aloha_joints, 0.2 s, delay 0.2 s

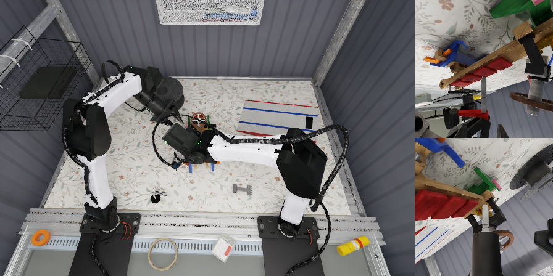R joints 65 99 70 -28 44 -92, 282 17 145, 79 6 -61, 35 78 53, 12. L joints -17 113 98 -75 44 -69, 322 82 152, -21 -66 -72, 82 -52 23, 28. Camera -189 -47 818, 56 3 -83, 3 -100 -1
[-0.305, 1.979, 1.708, -1.314, 0.768, -1.211, 0.30, 1.132, 1.727, 1.226, -0.492, 0.767, -1.598, 0.13]

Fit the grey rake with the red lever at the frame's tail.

[-0.357, 2.013, 1.765, -1.364, 0.712, -0.999, 0.31, 1.041, 1.615, 1.234, -0.614, 0.593, -1.596, 0.00]
